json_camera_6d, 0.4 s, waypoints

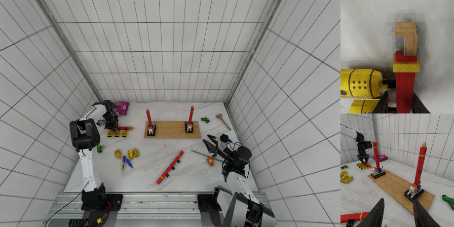R 207 141 671, -67 -55 50, 74 -52 43, 41. L -422 115 926, 1 66 75, 0 -76 66, 33. Camera 794, -1 -64 -77
{"right": {"position": [0.207, 0.141, 0.671], "rotation": [-0.028, -0.660, -0.751, 0.744, -0.516, 0.425], "gripper": 0.041}, "left": {"position": [-0.422, 0.115, 0.926], "rotation": [-1.000, 0.005, 0.011, 0.003, -0.755, 0.656], "gripper": 0.033}}

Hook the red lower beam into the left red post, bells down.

{"right": {"position": [0.208, 0.141, 0.672], "rotation": [-0.031, -0.664, -0.747, 0.744, -0.515, 0.426], "gripper": 0.042}, "left": {"position": [-0.421, 0.112, 0.928], "rotation": [-1.000, 0.002, 0.014, 0.007, -0.772, 0.636], "gripper": 0.032}}
